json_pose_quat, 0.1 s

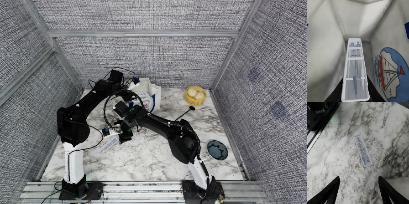R 247 138 124, -15 53 -83, 90 42 10, 74. L 510 71 174, 37 -55 -75, -82 -57 1, 34. Camera -58 -56 795, 64 0 -77, -1 -100 0
{"right": {"position": [0.247, 0.138, 0.124], "rotation": [0.214, -0.504, -0.814, -0.196], "gripper": 0.074}, "left": {"position": [0.510, 0.071, 0.174], "rotation": [0.169, 0.830, -0.432, 0.310], "gripper": 0.034}}

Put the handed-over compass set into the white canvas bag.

{"right": {"position": [0.232, 0.190, 0.084], "rotation": [0.278, -0.488, -0.815, -0.143]}, "left": {"position": [0.506, 0.071, 0.183], "rotation": [0.157, 0.830, -0.423, 0.327], "gripper": 0.000}}
